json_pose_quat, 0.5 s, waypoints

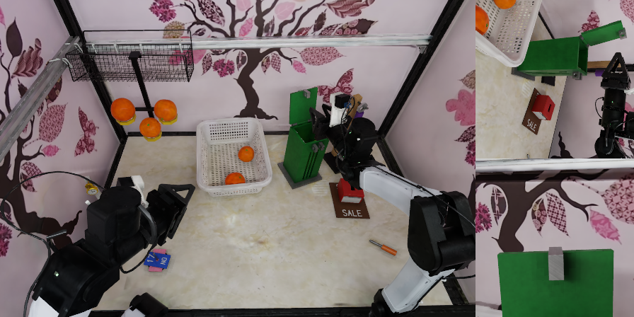R 521 -180 327, 94 33 8, 33 -94 0, 43. L 180 188 369, 77 -48 -42, 23 -39 89, 61. Camera -139 77 873, 65 -1 -76, -2 -100 -1
{"right": {"position": [0.521, -0.180, 0.327], "rotation": [0.125, -0.669, -0.115, -0.723], "gripper": 0.043}, "left": {"position": [0.180, 0.188, 0.369], "rotation": [0.442, 0.775, 0.328, 0.310], "gripper": 0.061}}

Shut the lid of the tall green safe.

{"right": {"position": [0.583, -0.157, 0.327], "rotation": [0.123, -0.673, -0.115, -0.720], "gripper": 0.044}, "left": {"position": [0.180, 0.189, 0.369], "gripper": 0.060}}
